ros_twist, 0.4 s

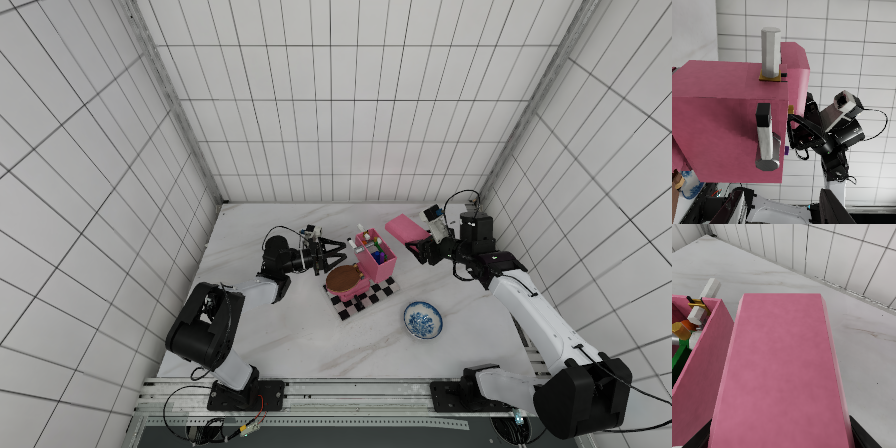R 352 -174 251, 65 53 -54, 60 -80 -6, 70. L 323 44 235, 23 -97 3, 4 4 100, 46. Camera -119 57 882, 64 1 -76, 0 -100 0

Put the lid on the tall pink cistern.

right_twist: {linear: {x: -0.042, y: 0.148, z: 0.149}, angular: {x: 0.02, y: 0.03, z: -0.13}}
right_gripper: {position: 0.029}
left_twist: {linear: {x: 0.000, y: 0.000, z: 0.000}, angular: {x: 0.00, y: 0.00, z: 0.00}}
left_gripper: {position: 0.046}
